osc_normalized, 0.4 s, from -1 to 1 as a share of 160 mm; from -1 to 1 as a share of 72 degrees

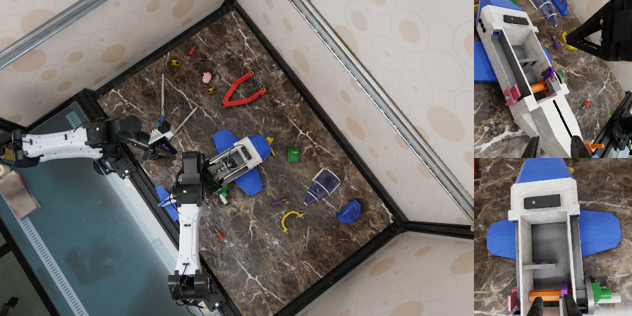R 291 -17 195, 54 2 -84, -14 -98 -11, 16. L 194 125 204, 47 -76 -45, -50 -65 57, 24. Camera 262 -157 1346, 9 12 -99, 81 -59 0

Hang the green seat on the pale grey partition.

[0.624, -0.150, -0.018, 0.121, -0.030, -0.166, 0.66, 0.000, 0.000, 0.000, 0.000, 0.000, 0.000, 0.49]
